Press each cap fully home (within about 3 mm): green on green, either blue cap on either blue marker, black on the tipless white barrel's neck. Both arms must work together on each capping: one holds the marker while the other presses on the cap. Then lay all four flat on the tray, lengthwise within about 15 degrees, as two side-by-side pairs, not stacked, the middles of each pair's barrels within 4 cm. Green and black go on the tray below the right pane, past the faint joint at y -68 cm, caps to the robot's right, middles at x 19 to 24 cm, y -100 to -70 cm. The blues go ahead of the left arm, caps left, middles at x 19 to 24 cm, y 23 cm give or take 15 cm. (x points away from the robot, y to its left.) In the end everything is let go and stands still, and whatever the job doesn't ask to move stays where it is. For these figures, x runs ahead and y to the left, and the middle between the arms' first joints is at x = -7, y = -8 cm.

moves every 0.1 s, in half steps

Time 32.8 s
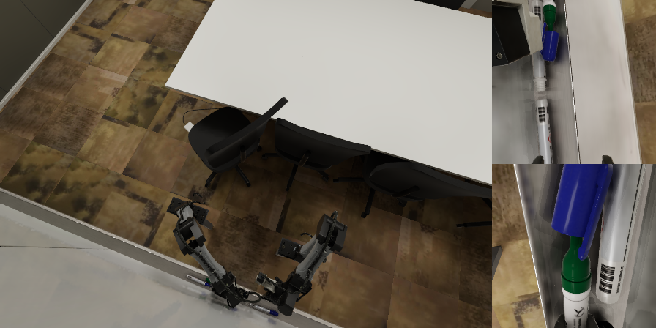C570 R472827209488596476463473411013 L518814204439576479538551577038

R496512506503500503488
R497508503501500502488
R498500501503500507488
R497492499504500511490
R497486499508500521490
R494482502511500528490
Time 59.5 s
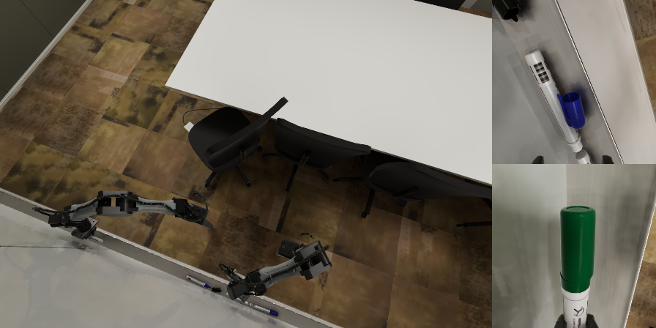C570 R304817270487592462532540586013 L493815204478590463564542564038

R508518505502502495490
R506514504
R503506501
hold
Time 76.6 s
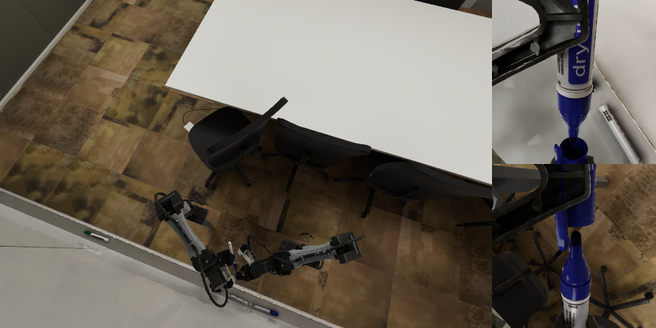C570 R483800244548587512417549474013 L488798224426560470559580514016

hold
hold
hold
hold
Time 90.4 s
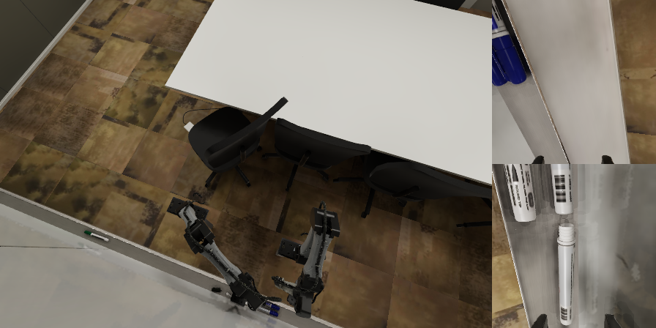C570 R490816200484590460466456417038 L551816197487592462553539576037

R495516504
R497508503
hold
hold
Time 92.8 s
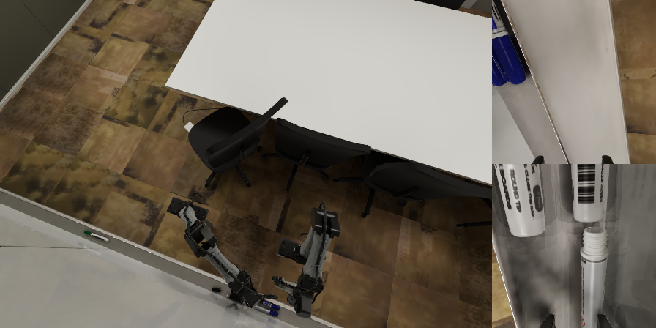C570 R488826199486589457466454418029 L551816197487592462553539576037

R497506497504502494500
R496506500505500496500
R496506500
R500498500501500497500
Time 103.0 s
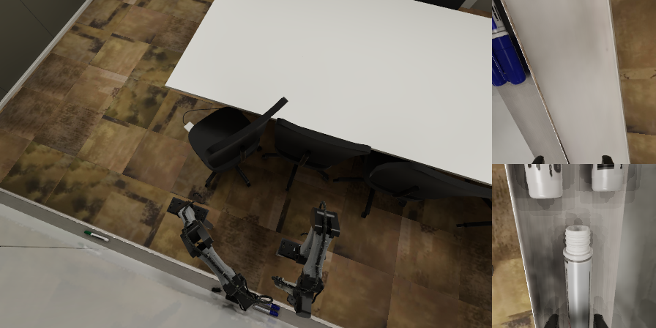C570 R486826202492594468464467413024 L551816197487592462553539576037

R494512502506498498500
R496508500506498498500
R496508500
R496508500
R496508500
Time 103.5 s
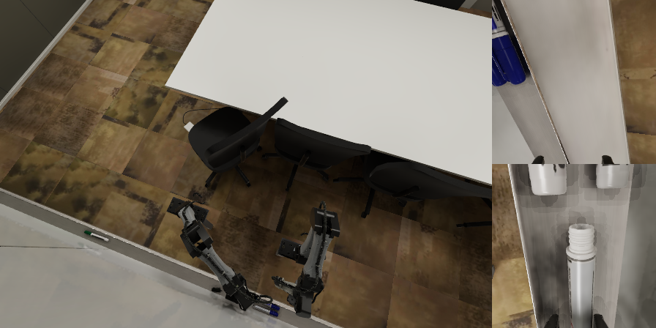C570 R486827202493595468464468412024 L551816197487592462553539576037

R496506500
R498506501
R501506502
R501504504
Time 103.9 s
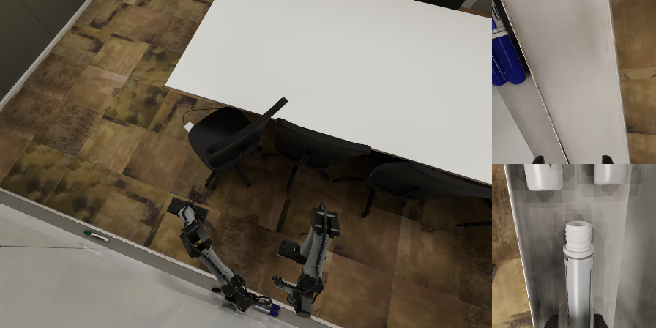C570 R485827202494595469464469412024 L551816197487592462553539576037

R501504502
R502504499
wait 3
R500504500
R500504500
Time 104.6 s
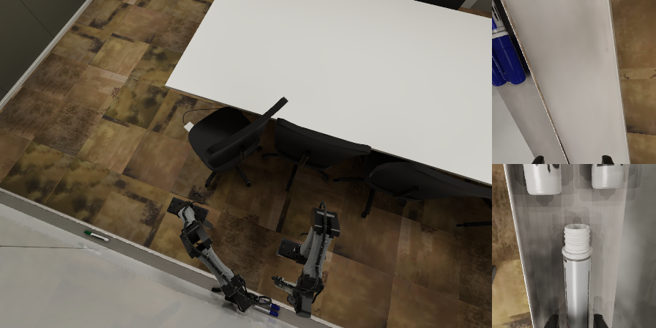C570 R485827202494595469464469412024 L551816197487592462553539576037

R499506503
R499506503
R499504503
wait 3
R495512504503500501494
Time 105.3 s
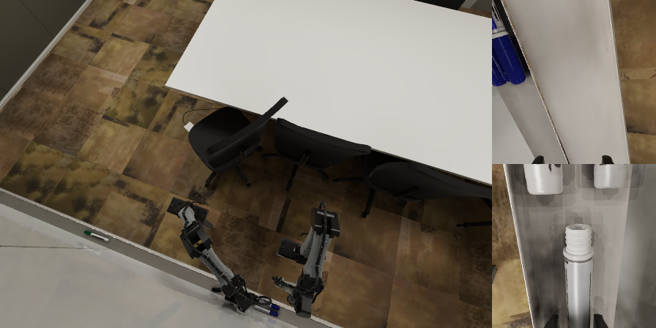C570 R485827202494595470464470412023 L551816197487592462553539576037

R492520507505500502494
R493520509505500502479
R493520509505500502482
R496514506503500501488
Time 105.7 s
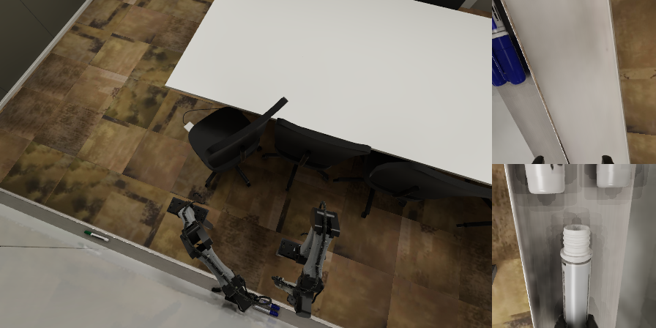C570 R485827202494595470464470412013 L551816197487592462553539576037

R496508501501500502488
R500488504501500502488
R501470508
R497444520505504496490 L473496497500500504500
R492422529505510492490 L447490494501498508500
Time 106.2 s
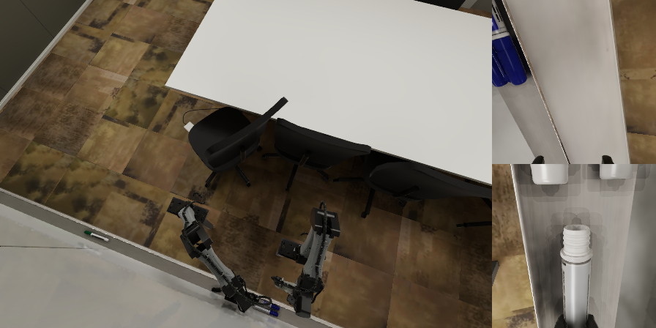C570 R484826204492596473464472411013 L550816197486592462554539575037

R477412553509522479490 L416486493502496512500
R469400571511532468490 L399478487501488515500
R454400594518542457490 L388474480500482517500
R442410603527550452490 L382478482500476517500
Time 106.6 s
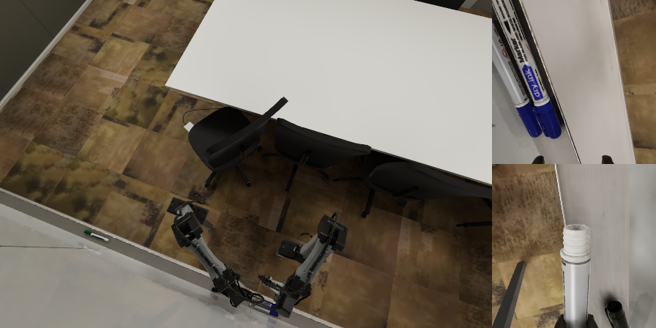C570 R479815214501598480450483415013 L533816198481592467555538575037

R438420607533556447490 L379478486498472518500
R441424610537558444490 L376480489499470520500
R443424611536556442490 L375480496499468520500
R448424611537556439490 L373482498499468520500
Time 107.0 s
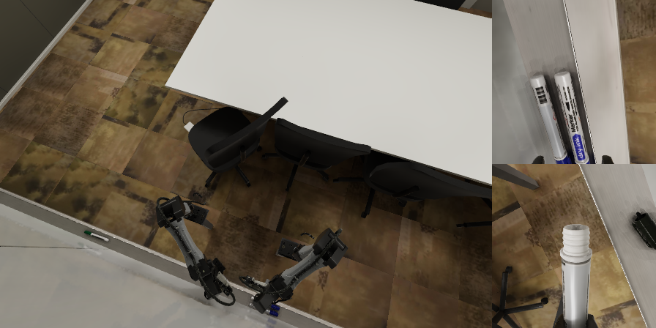C570 R466804229522597492426511434013 L514814199478592467548540578037

R452424610537556439490 L369480504499468520500
R454428611537554439490 L369482509501466519500
R459432614534554438490 L367480516501466521500
R464436616534554438490 L367482520501464521500
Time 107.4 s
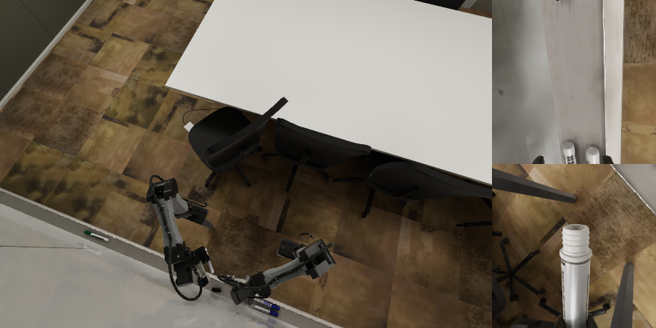C570 R456796242543590496417537458013 L495813203475591467539541583037

R474442608529550442490 L367482526503464520500
R483446598526546445490 L366482531503462518500
R494458581524536455490 L379492530504464516500
R500466568519528461490 L391502528503464514500
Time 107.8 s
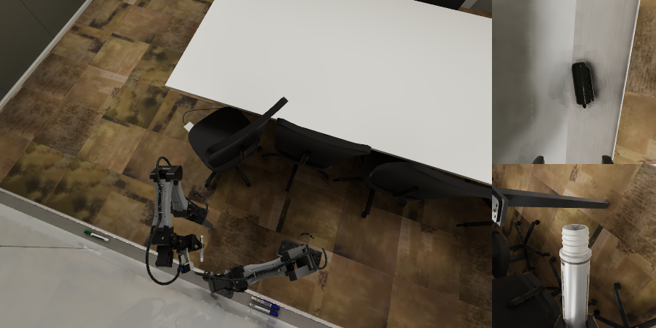C570 R448789255561578490421560487013 L472811209470589465524543587037

R509476548513514472490 L435526509503472507500
R512484532507506480490 L466544494501478504500
R514488520504500488490 L491536486498484501500
R512492515501500491490 L493520488496490501500
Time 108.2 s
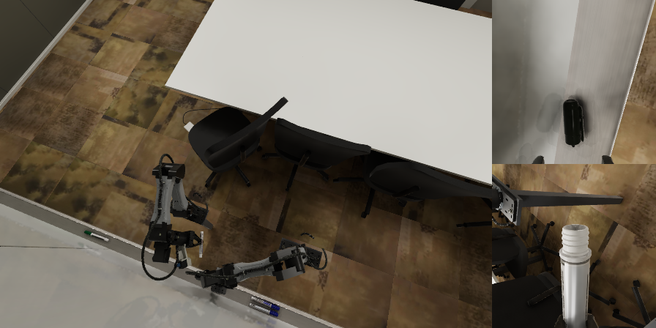C570 R448787259567573490426567495013 L464815211471589464515541590037

R509492512499500492490 L496508489496492501500
R509494512499500492490 L496506491496494501500
R508494510500500494490 L496506491496494501500
R505496507 L498506490496494501500
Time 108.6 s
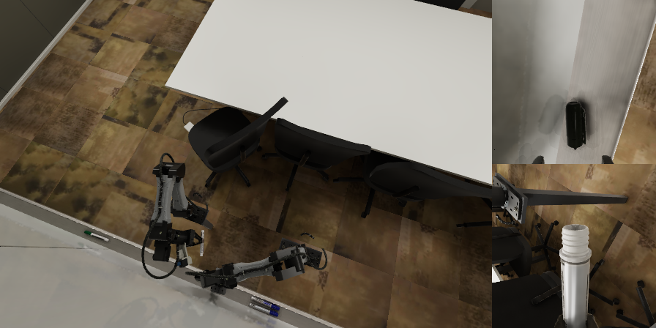C570 R449786261569572491428569495013 L463815211471589464514541590037

L499508492
L500508496
L501506497
hold
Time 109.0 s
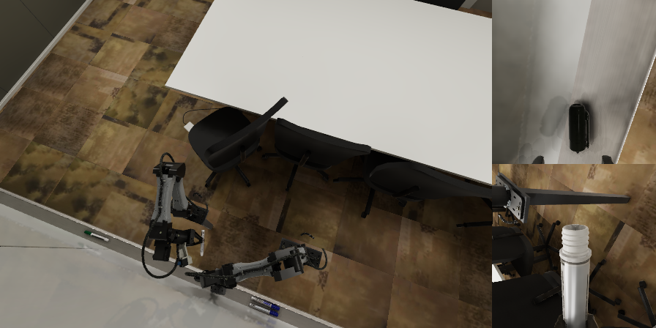C570 R450786261570571491429570495013 L463816210471588462512543590037

hold
hold
L499514496502502506494
L495526491503502514494
L495534491503504514500
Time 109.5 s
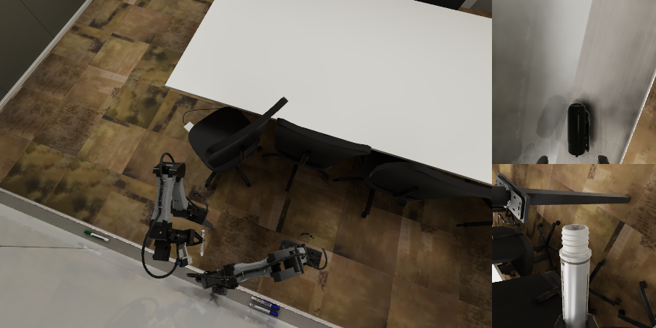C570 R450786261570571491429570495013 L464819209470587461510543590032

L487526494503506514500
L478516498502506512500
L478514500502506510500
L484510502502506506500
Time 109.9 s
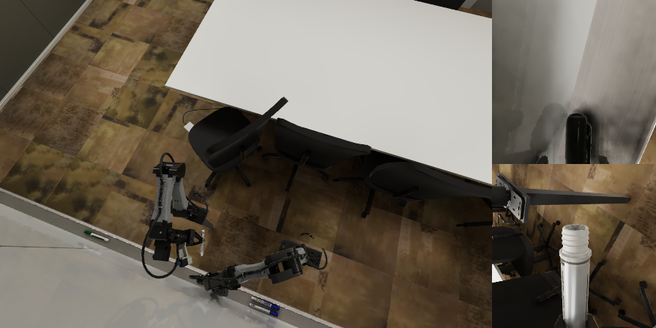C570 R450786261570571491429570495013 L463823207467586462507543590032

L491512504501506504500
L491512504503506501500
L493512503501506502500
L493508503501506502500
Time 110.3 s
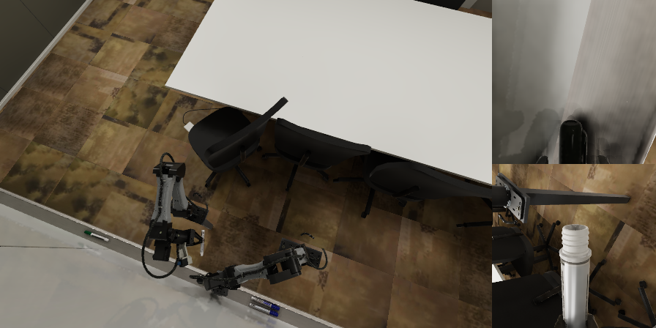C570 R450786261570571491429570495013 L463825207466586462508543590032

L495508504503506501500
L498510505502506499500
L500508504
L500506504
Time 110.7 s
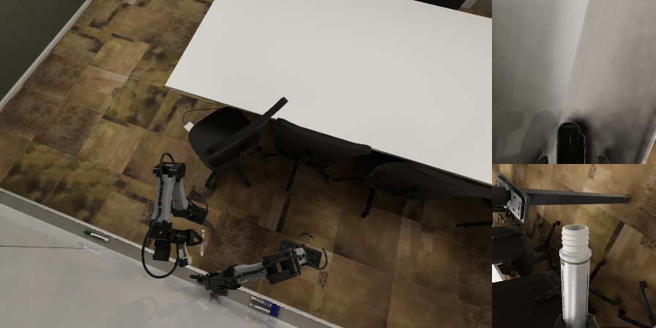C570 R450786261570571491429570495013 L463826207466586462508543590032

L500506504
L500506504
L500506504
L500506504
L500506504
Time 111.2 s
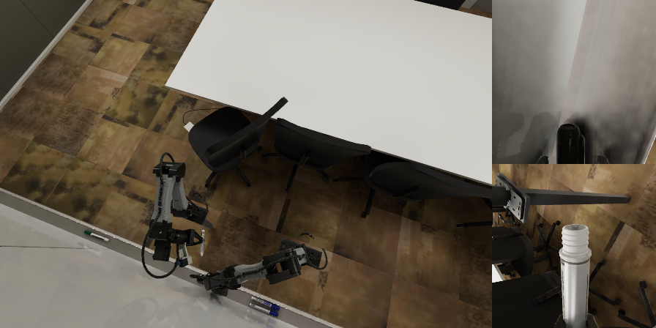C570 R450786261570571491429570495013 L463826207466586462509543590032

L501506502
L507516502503500497491
L513526500504500494491
L513524500504500492494
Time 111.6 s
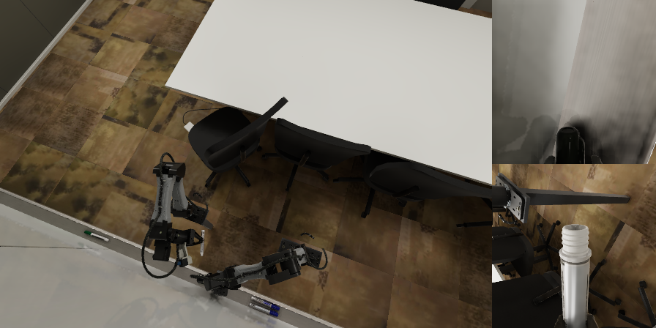C570 R450786261570571491429570495013 L462826207465586462509543590024

L515522501504500492500
L517524504503500490477
L518524504503500490477
L514516503504500492483
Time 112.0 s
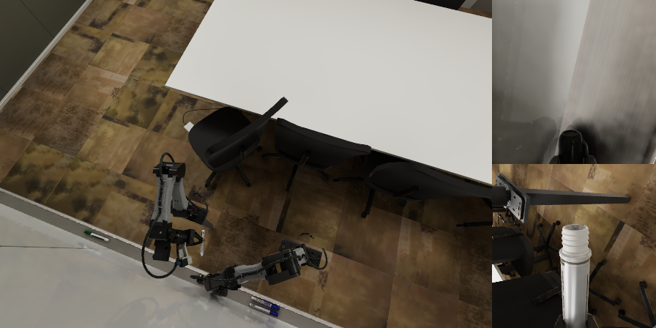C570 R450786261570571491429570495013 L462826207464585462509543590018

L511510500502500495483
L508506504505500496483
L506500504507498497490
L509500512516498496490
L511500517521496494490
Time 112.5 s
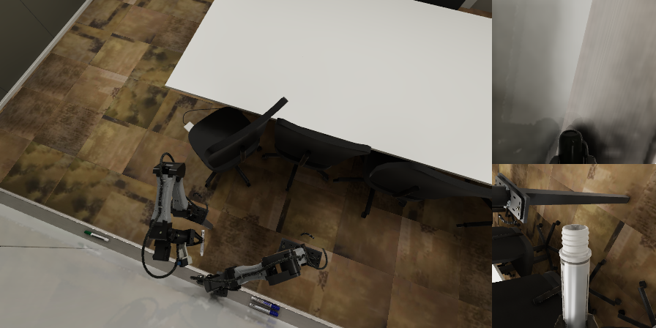C570 R450786261570571491428570495013 L462826206464586463509542590018

L512500521526496495490
L514500525528494494490
L514498525526496495490
L514498527523496493490
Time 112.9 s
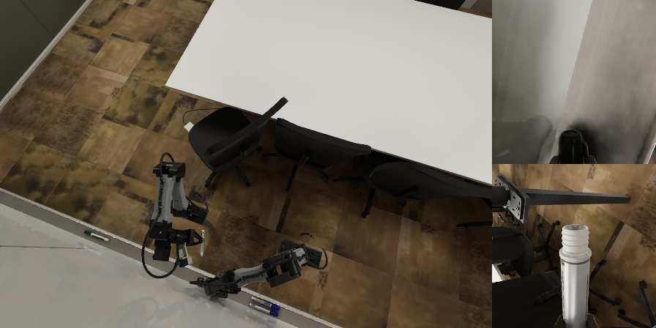C570 R450786261570571491428570495013 L462827207465589471506533594018

L514502525519498493514
L515504524514498493511
L515506522512500493509
L517508522512500491500
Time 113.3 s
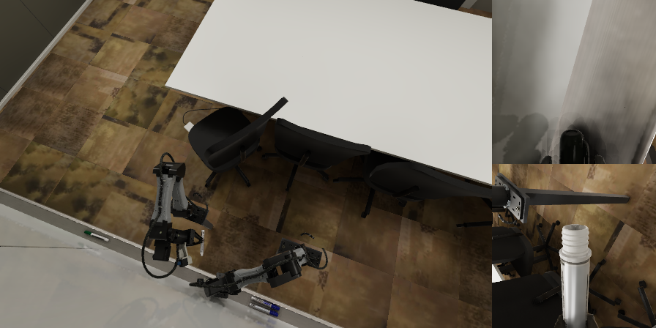C570 R450786261570571491428570495013 L463827207465590473505531595028

L517508522512500491500
L515508524512500491500
L515508524510500492500
L515508522510502492500
L517508522510502492500
L516508520510500492500
L517508522510502492500
L517508522510502492500
L515516511502502493494
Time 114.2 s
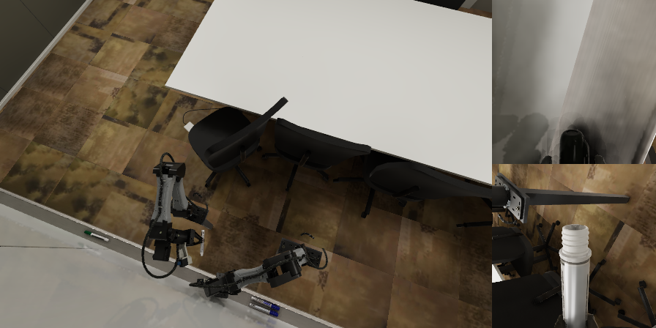C570 R450786261570571491428570495013 L463827207465590473505531595028

L514524503492502496494
L513522501492500496475
L518522502493500494478
L518516502496500491483
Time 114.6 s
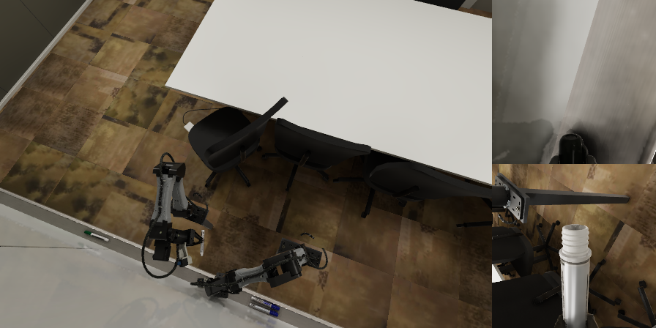C570 R450786261570571491428570495013 L462827207461588471504533594018

L513510501497500493483
L514490508499500492483
L511470513499500492490
L510448520501490502490
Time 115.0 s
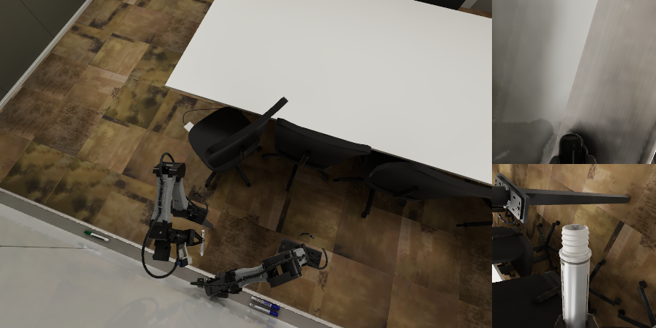C570 R450786261570571491428570495013 L462827207463588471504533594017

L508426527501482515490
R507518497500502513490 L496418534503468537490
R513534495503504525490 L487422533505458554490
R523554493504508539490 L477432530510448567490
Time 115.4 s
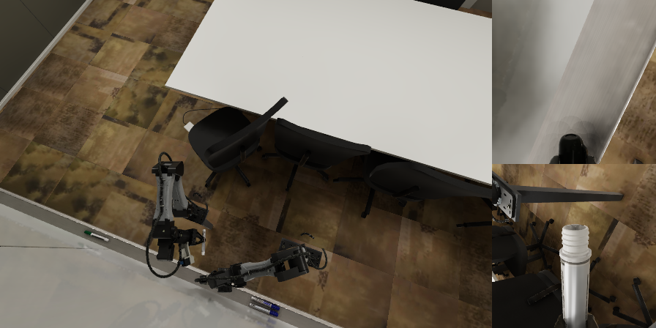C570 R451788262567574492426567496013 L464821212458585469493531595017

R522564485505516547490 L467434525515442573490
R514556463501520542490 L458428520519440580490
R503542441497524533490 L453416518523438585490
R498524443495520521490 L454412513530440587490
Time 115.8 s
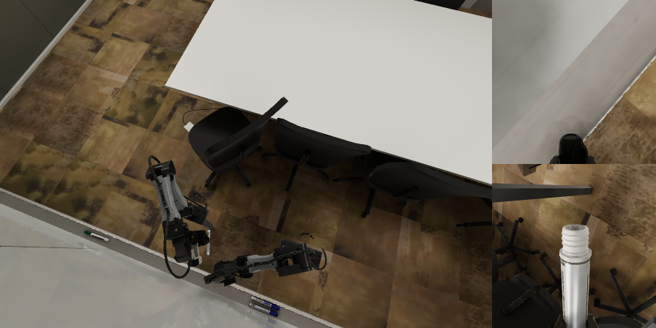C570 R455797262550586494414550499013 L464821218445575463462517591017

R497510458494514513490 L457410512536440585490
R501496474491506505490 L459410511544444582490
R504494482493504503490 L464412511549446580490
R505492485494502500490 L468414512555450578490
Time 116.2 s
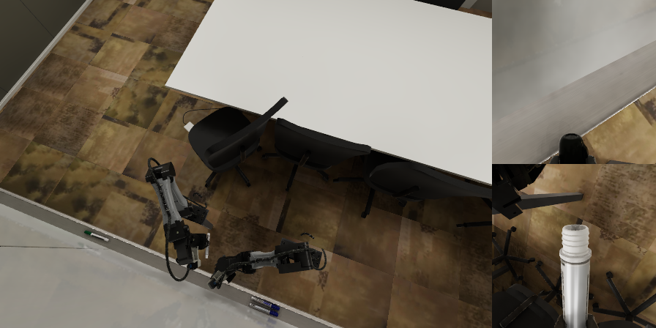C570 R454799258545589491411545505013 L460816221432562460438480576017

R506492487494500500490 L473416512558452574490
R505492490 L475416514563454570490
R505494492 L478416515565456570490
R504494492 L480418516568460568490
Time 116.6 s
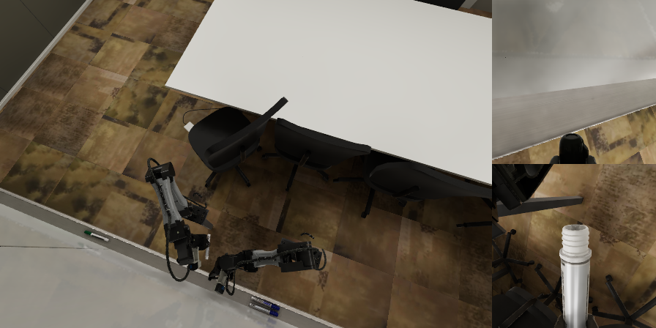C570 R454798257545589489411545504013 L458810223425553461434443549017

R500496496 L483422517570462566490
R499498498 L484426519568466562490
L485428523565472559490
L487436539550480548490
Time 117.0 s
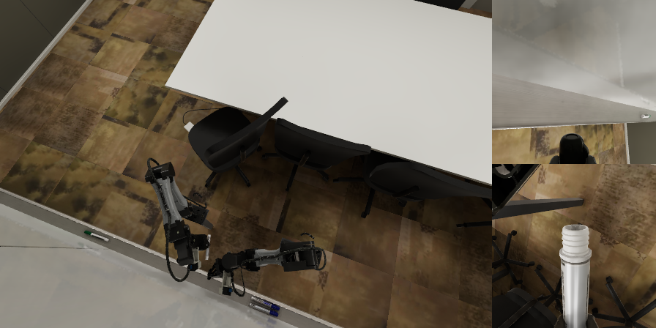C570 R454798257545589489411546503013 L457806226420547463445418517017

L490444553535486536490
L491450544521492526490
L495456521511492519490
L497458499506490515490
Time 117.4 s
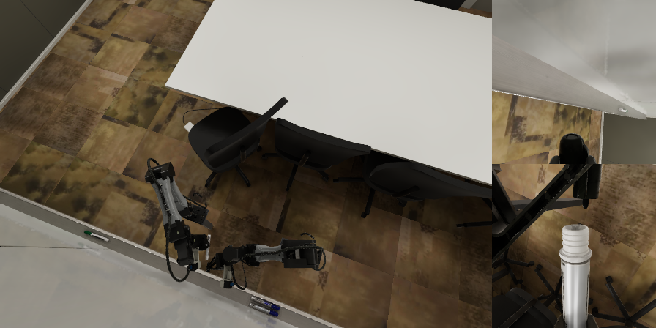C570 R454798257545589489411545503013 L456804233417545467451413506017

L498460494503492514490
L498460494500494513490
L497460497500494513490
L497464497500496511490
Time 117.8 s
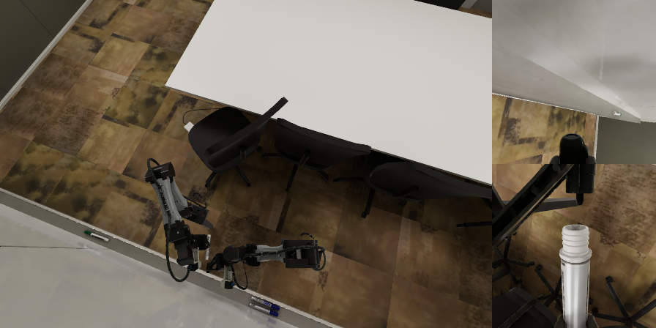C570 R454798257545589489411545503013 L456801232416542465454411504017

L497476497498496507490
L497488499
L498496501
L496496501
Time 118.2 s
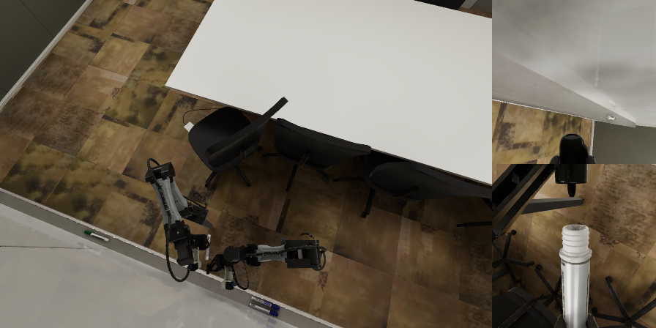C570 R454798257545589489411545503013 L456800231416540463455411504017

L497496503
L495496504
L495496504
L497496503
L496498501
hold
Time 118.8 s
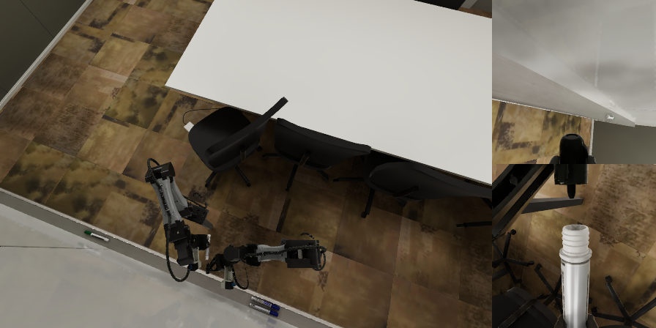C570 R454798257545589489411545503013 L455799232416540463456410504017

hold
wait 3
L495496504
L491490505
L491492510
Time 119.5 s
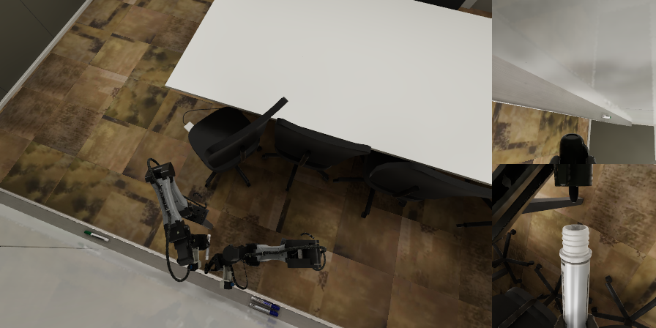C570 R454798257545589489411545503013 L454797232415538463458410504017

L496498512
L504508511
L505512509502500493490
L506512504
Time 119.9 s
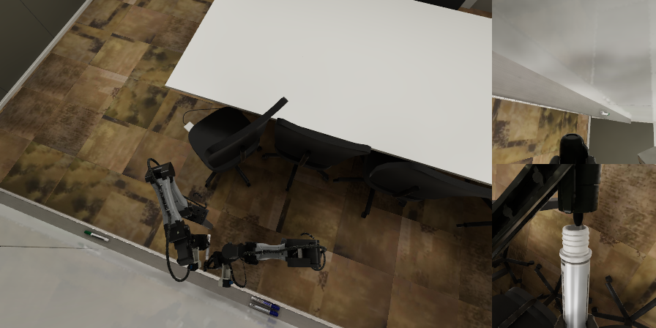C570 R454798257545589489411545503013 L453796234415538464457410505017

L506510500
L506508500
L504508500
L504506500
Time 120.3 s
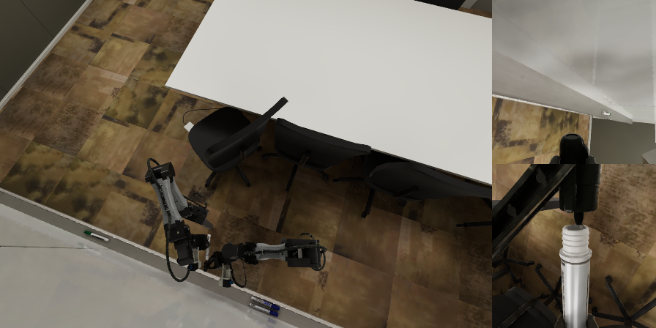C570 R454798257545589489411545503013 L453797234415539464456410505017

L504506500
hold
hold
hold
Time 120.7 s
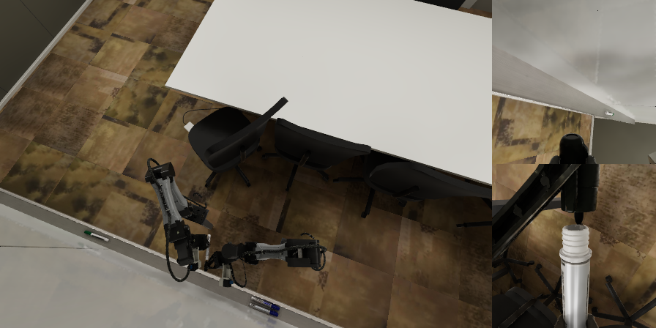C570 R454798257545589489411545503013 L454798234416541464455411504017

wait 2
L500496504
L501494508499500503490
L500494511
L500496506
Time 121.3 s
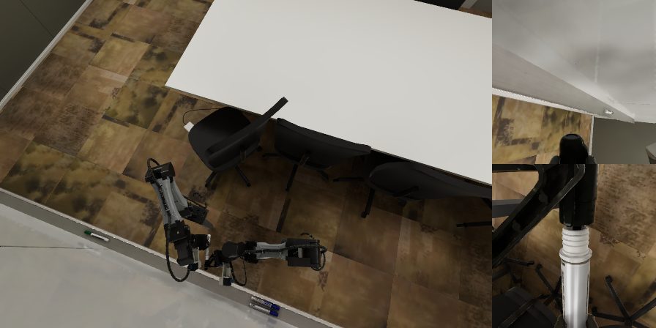C570 R454798257545589489411545503013 L454797236416540464455411504017

L501498508
L502500510
L500498511
L500500506
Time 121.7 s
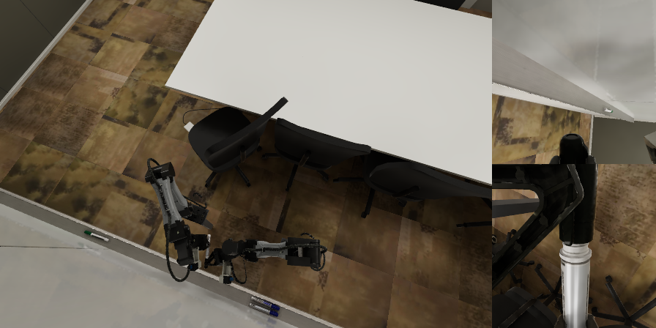C570 R454798257545589489411546503013 L454797238416540464456410505017

L501500504
L500500504
L500500504
hold
